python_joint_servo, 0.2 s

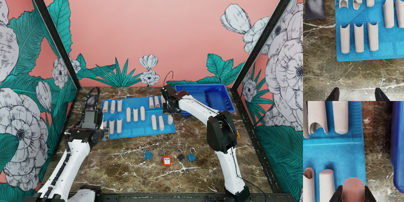R joints 31 131 112 -51 11 29, 465 -58 77, 38 1 -93, 1 -100 -1, 26. L joints -4 63 48 -43 -4 -6, 281 296 154, 53 3 -85, 5 -100 -1, 48. Camera -119 64 891, 64 -1 -77, -1 -100 1
right.servo_j([0.547, 2.291, 1.949, -0.885, 0.193, 0.505])
right.gripper.move(0.026)
left.servo_j([-0.078, 1.105, 0.842, -0.755, -0.073, -0.100])
left.gripper.move(0.048)

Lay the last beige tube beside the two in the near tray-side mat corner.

right.servo_j([0.548, 2.253, 1.917, -0.820, 0.150, 0.449])
right.gripper.move(0.008)
